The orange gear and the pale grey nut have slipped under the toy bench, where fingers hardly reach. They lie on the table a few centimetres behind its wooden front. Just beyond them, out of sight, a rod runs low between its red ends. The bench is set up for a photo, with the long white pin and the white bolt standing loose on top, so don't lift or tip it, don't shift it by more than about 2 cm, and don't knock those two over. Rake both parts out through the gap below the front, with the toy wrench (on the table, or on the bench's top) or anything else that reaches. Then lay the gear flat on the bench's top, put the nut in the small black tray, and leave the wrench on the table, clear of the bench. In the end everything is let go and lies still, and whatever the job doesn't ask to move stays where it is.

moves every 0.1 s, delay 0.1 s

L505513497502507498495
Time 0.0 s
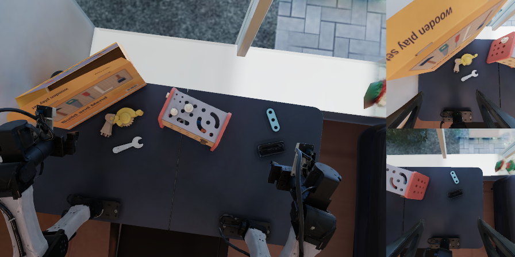C584 R570709242505588548599501486092 L396708269506587548599501487092

L509526494505513496495
L514534489507519494494
L517532486509523493500
L520531487509525492494
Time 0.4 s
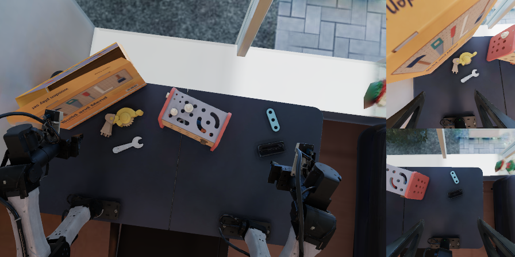C584 R570709242505588548599501486092 L397718268513585550597498478085

L521532488509526492495
L522533489510527491493
L522532488511527491500
L523530488512528491494
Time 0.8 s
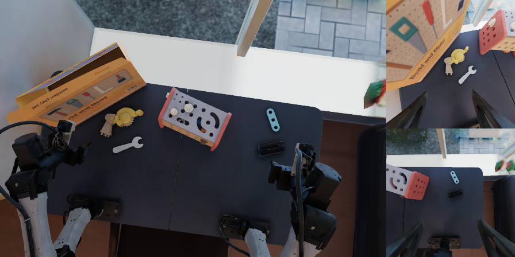C584 R570709242505588548599501486092 L401732264531580551590493458077

L523529488512528491500
L523529489513528491494
L523529489514527491495
L522528490514527491493
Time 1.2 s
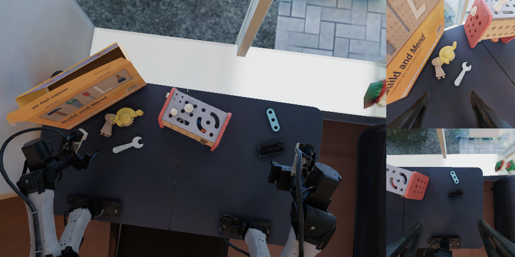C584 R570709242505588548599501486092 L406745260549573548577490437069

L521528490513527491500
L519526491514527490494
L518524492515526490500
L517521493516526490494
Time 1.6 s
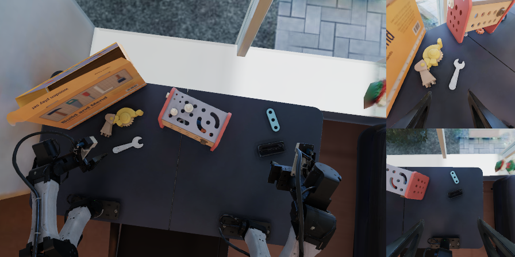C584 R570709242505588548599501486092 L411757257565565539559489420061

L516519494517525490495
L513518496515518492500
L511516498513512494500
L510513498510507495500
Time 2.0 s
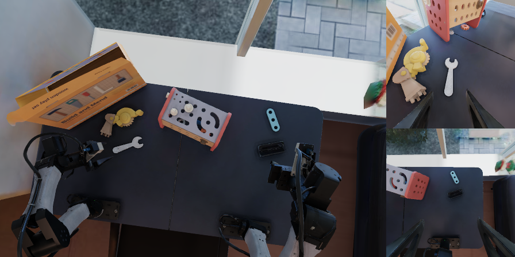C584 R570709242505588548599501486092 L415767255577557529540492409056

L509511498506504496500
L508509497504503496500
L508506497502503496500
L508505498502502496500
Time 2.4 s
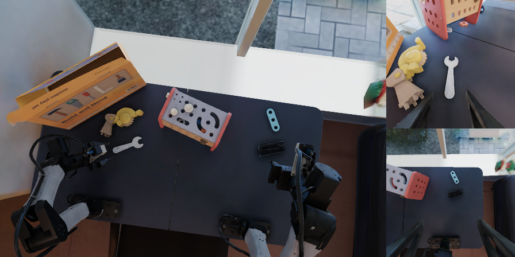C584 R570709242505588548599501486092 L416772255578556529537497407056

L508504498503502496500
L508504497502502495500
L507505497500502495500
L507502498501501495500
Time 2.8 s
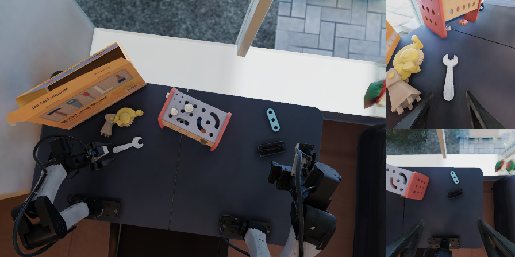C584 R570709242505588548599501486092 L416775255578555529536498407056

L506499498501501496500
L506497498501501496500
L505496499501501496500
L505496499501501496500
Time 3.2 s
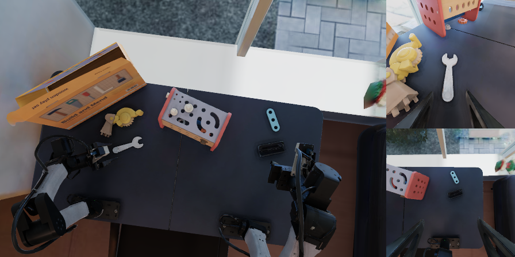C584 R570709242505588548599501486092 L417776254578555529535498407056

L505496499501501496500
L504497499501501497500
L503498499
L502499500
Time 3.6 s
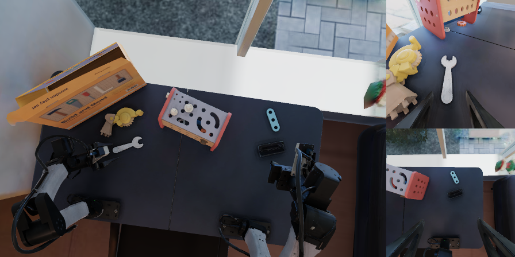C584 R570709242505588548599501486092 L418775254580553529535498406056

L501499500
hold
hold
hold
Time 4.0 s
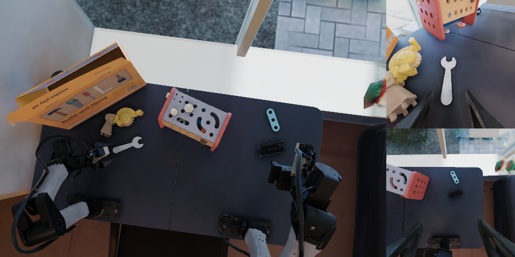C584 R570709242505588548599501486092 L418775254580552529535498406056

L498507503500501500500
L497513505
L496515506500503500500
L496510507502503501500
L496507509504502501500
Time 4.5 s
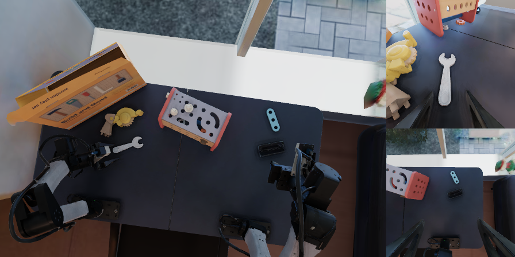C584 R570709242505588548599501486092 L418780254582552525533494406056

L497505510505501501500
L497506509504501501500
L498506506
L498507505
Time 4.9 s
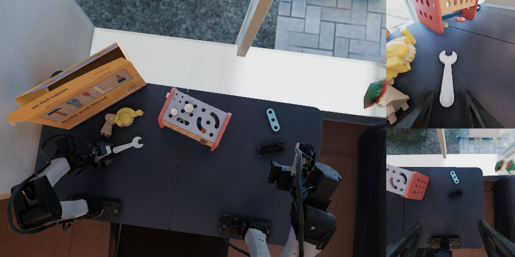C584 R570709242505588548599501486092 L418783255582552525532496405056

L499506505
L499504503
L498504501
L498504500
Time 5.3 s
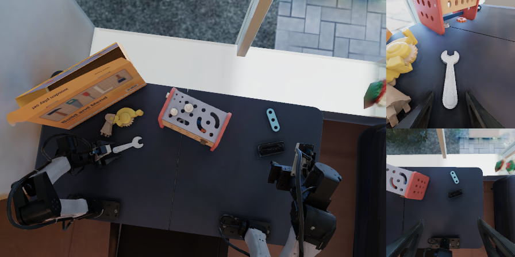C584 R570709242505588548599501486092 L418783256582550527532498405056

L498504500
L498504500
L498504500
L498504500
L498504500
L498504500499500502460
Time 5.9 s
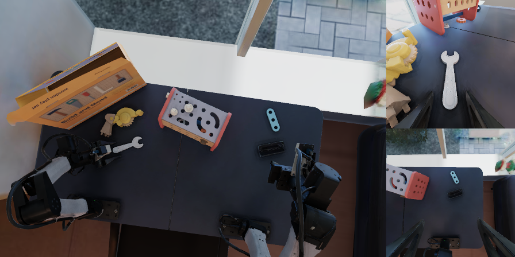C584 R570709242505588548599501486092 L418783256583550527532498405056

L498504500499500502460
L498503499498500502464
L498503499498500502476
L498503500499500502476
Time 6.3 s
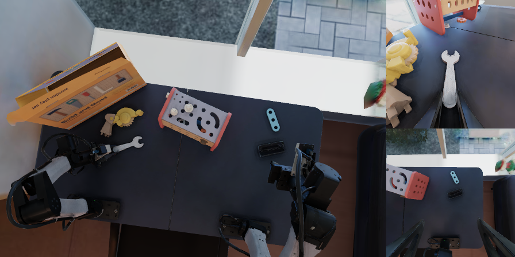C584 R570709242505588548599501486092 L418783257582550527532499405024

L498503500499500502476
L501484498498497503490
L503465497498494503490
L515462492498488504490
L527468489498482503490
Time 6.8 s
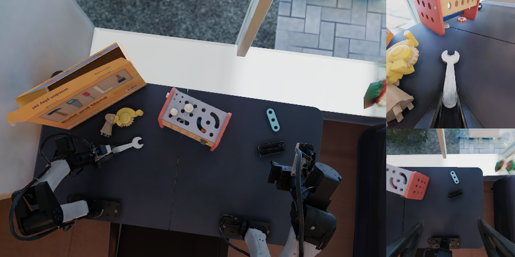C584 R570709242505588548599501486092 L419778256579554529534501406024

L523484486492484499490
L523492484487480497490
L526497484487478498490
L525496485490479498490
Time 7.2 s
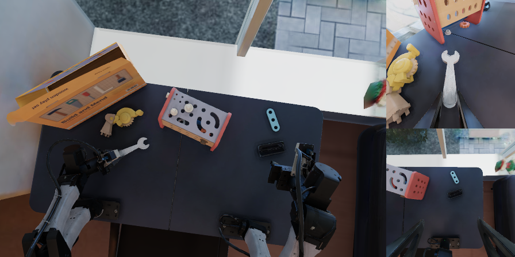C584 R570709242505588548599501486092 L428772251573557538543505410024

L522497488489475498490
L523499488490473500490
L518498492492474500490
L516497497494470500490
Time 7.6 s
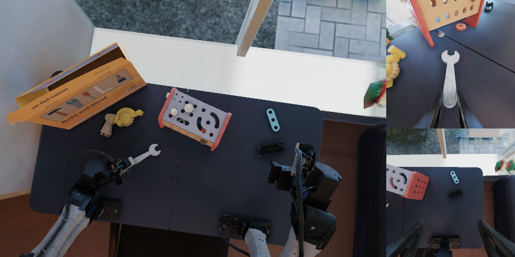C584 R570709242505588548599501486092 L441771243567561542553501415024

L518496498495469501490
L515493500497472500490
L518485505500469499490
L525478504502469498490
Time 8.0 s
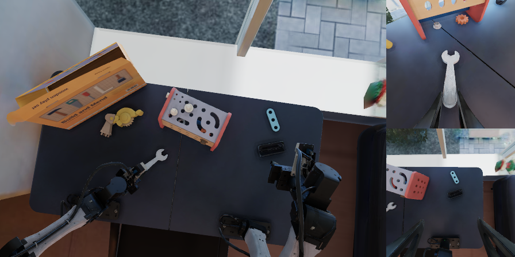C584 R570709242505588548599501486092 L449774236555569548566499425024

L524479503502472497490
L522480508502472496490
L523479510502474494490
L525480509502478494490
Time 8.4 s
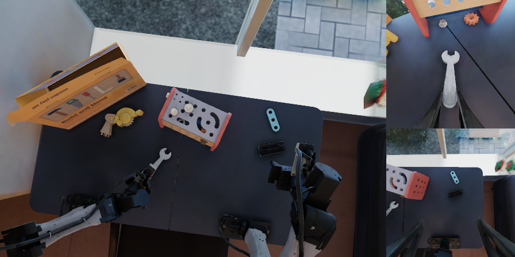C584 R570709242505588548599501486092 L457773234539573557580504440024

L520482513502484493490
L515484517503489493490
L512486517502493494490
L512486516502496495490
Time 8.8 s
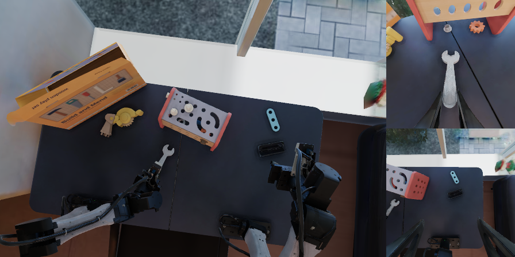C584 R570709242505588548599501486092 L462772236531572562587504451024

L512486515502497495490
L512487513502498495490
L512488513502499496490
L512488512501499496490
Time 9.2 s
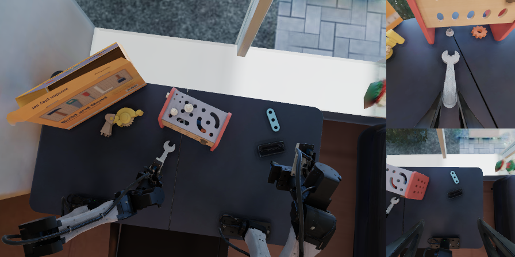C584 R570709242505588548599501486092 L463772240530571563589503454024

L511487510501500496490
L510487507501500496490
L509488506501501496490
L509488505501500496490
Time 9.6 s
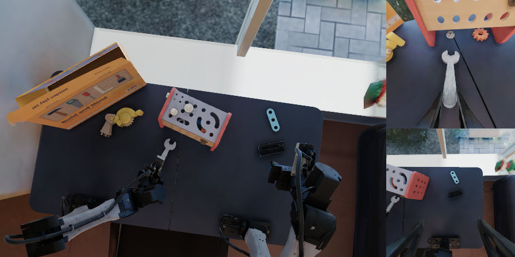C584 R570709242505588548599501486092 L464772242530571564589503455024

L508489505501500496490
L508489504501500496490
L508488504501500496490
L507490503501500497490
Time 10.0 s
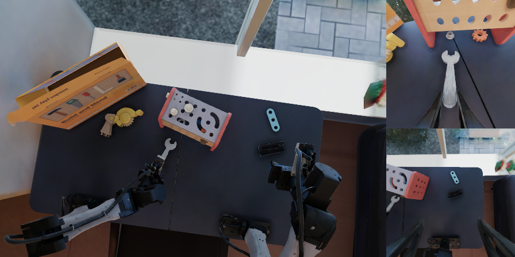C584 R570709242505588548599501486092 L465771242530571564589503455024

L504493502
L502496501
L501497501
L501497500
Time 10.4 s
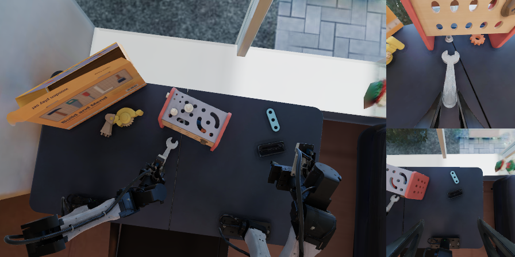C584 R570709242505588548599501486092 L466769243531570564589502455024

L500497500
L500498500
hold
hold
hold
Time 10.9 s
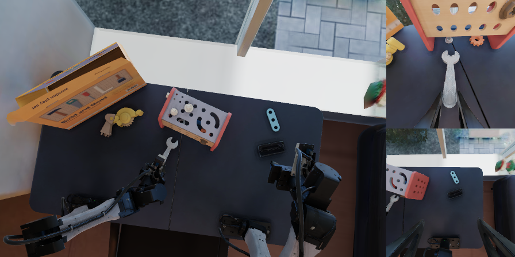C584 R570709242505588548599501486092 L466769243532569565589501455024

L503499505497500501490
L506498509494500503490
L508499512492500505490
L508504511491501506490
L509510514493501506490
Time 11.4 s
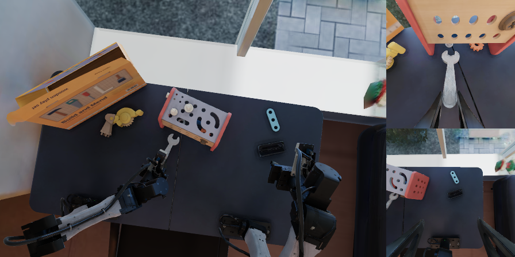C584 R570709242505588548599501486092 L469765247530572562590500456024

L512511518495501505490
L508512512496502504490
L507512511497502504490
L507511511498502503490
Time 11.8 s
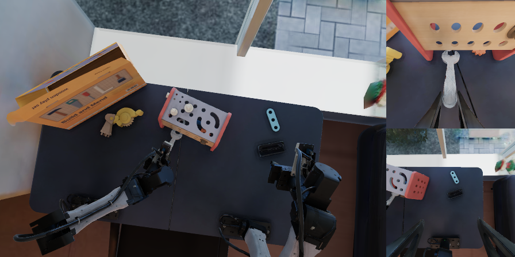C584 R570709242505588548599501486092 L472766253528576559590500457024

L509510513499501502490
L506510509499501502490
L505510508498501502490
L505509507498501503490
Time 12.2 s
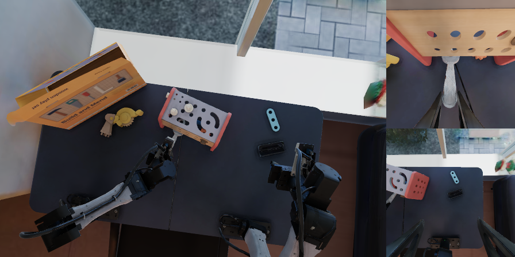C584 R570709242505588548599501486092 L474767257528576559590500456024

L505509507499501502490
L505510506
L504511507498501503490
L504510507498501503490
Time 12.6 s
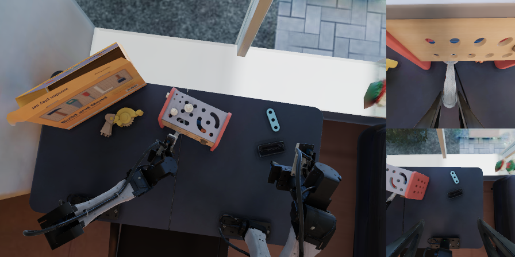C584 R570709242505588548599501486092 L476767259529576559590500456024

L503509504498501502490
L500510500498501502490
L500510499498501503490
L500510499499500503490
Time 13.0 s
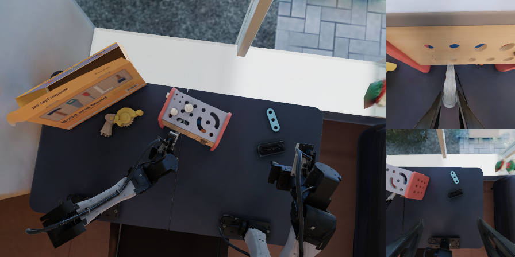C584 R570709242505588548599501486092 L476767261529576558590500456024

L500510499
L499510499
L499508499
L499504499
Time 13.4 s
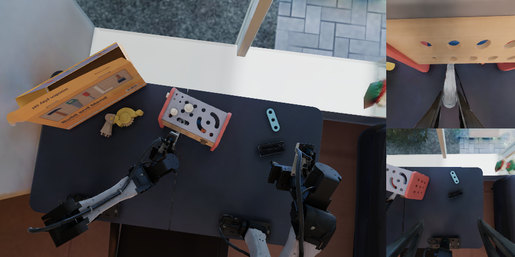C584 R570709242505588548599501486092 L476769261528577558590501455024

L500502500
hold
hold
hold
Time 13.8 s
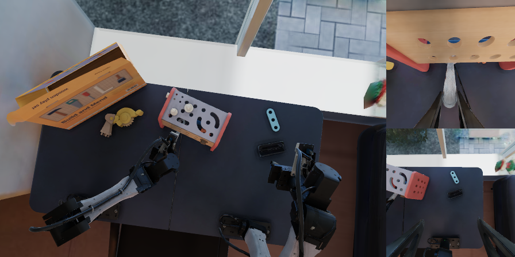C584 R570709242505588548599501486092 L476770261527577557590501455024

hold
hold
L500502500
L500506500
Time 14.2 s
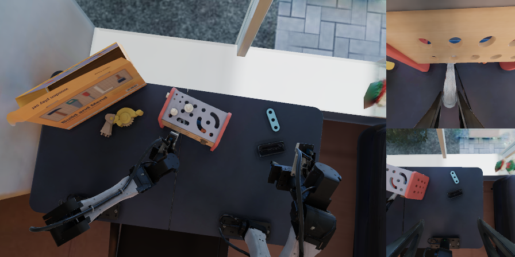C584 R570709242505588548599501486092 L476770261527577558590502456024

L499509500
L497511499
L490514488498500502490
L484517477496500503490
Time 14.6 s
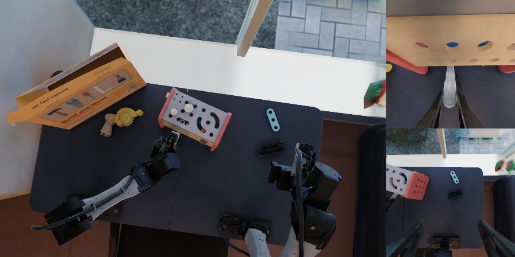C584 R570709242505588548599501486092 L477770262528576559590501456024

L478515468494500504490
L476510463493500503490
L474509460491500504490
L474509460490500504490
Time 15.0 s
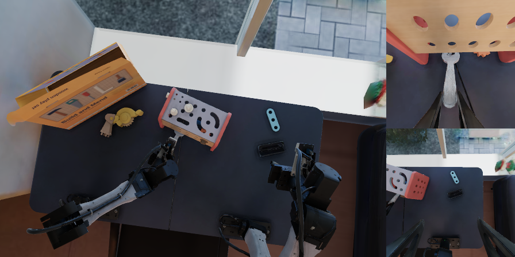C584 R570709242505588548599501486092 L474771255527578557589502455024

L474509459490499504490
L474510459490499503490
L474511459490499503490
L473511459489499504490
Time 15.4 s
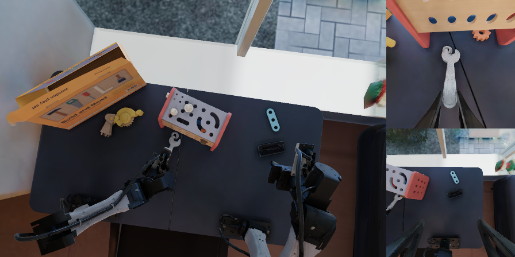C584 R570709242505588548599501486092 L469771244524581553589503455024

L473511459489499504490
L473511459489499504490
L479512469491499503490
L485512480492499502490
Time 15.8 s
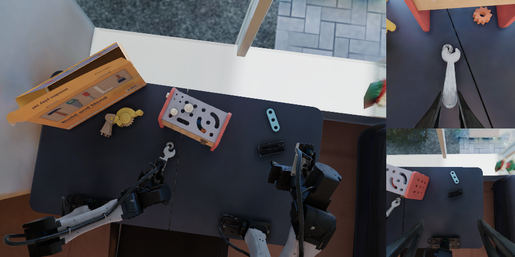C584 R570709242505588548599501486092 L463770234521585548589503455024

L488503487493499502490
L487494488494500502490
L494480489497500501490
L505468490501501497490
